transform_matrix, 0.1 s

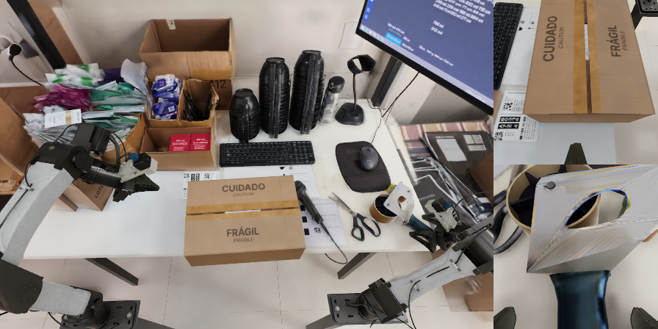R 227 -600 41, 52 54 -66, 66 -75 -10, 89. L 273 196 259, 2 -76 -65, -100 -5 2, 0. Camera -96 -46 911, 55 0 -83, -3 -100 -1
right matrix: 0.550 0.656 0.517 0.227 0.384 -0.748 0.541 -0.600 0.742 -0.099 -0.663 0.041; gripper: 0.089
left matrix: 0.043 -0.999 0.024 0.273 -0.649 -0.046 -0.759 0.196 0.759 0.017 -0.650 0.259; gripper: 0.000

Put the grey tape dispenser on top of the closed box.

right matrix: 0.550 0.654 0.519 0.238 0.382 -0.750 0.540 -0.595 0.743 -0.099 -0.662 0.036; gripper: 0.090
left matrix: 0.043 -0.999 0.024 0.273 -0.649 -0.046 -0.759 0.196 0.760 0.017 -0.650 0.259
